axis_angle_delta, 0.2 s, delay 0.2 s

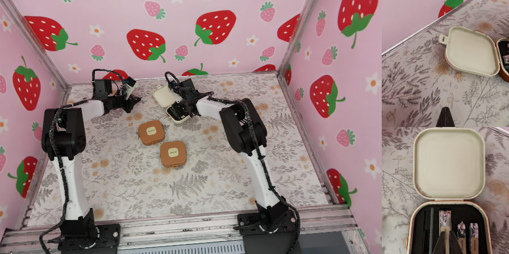R 520 -17 50, 57 38 -73, 57 -82 1, 6. L 568 167 64, 55 -63 -55, -75 -66 -1, 0. Camera -136 -45 849, 56 -2 -83, -7 -100 -2

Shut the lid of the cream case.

right position: -1.1 -0.5 -2.5; rotation: -0.51 0.84 -0.19 2.1; gripper: 0.0
left position: 3.0 -4.0 -4.0; rotation: -0.29 -0.16 -0.94 11.3
